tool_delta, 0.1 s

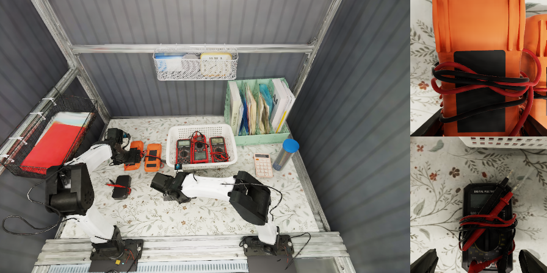R -115 809 332, -8 92 39, 99 4 10, 87. L -382 813 505, 3 93 36, 100 -6 6, 74. Camera 873, 0 78 63, 100 0 0

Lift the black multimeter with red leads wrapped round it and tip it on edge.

R491507524496498497500 L493498519500497500459
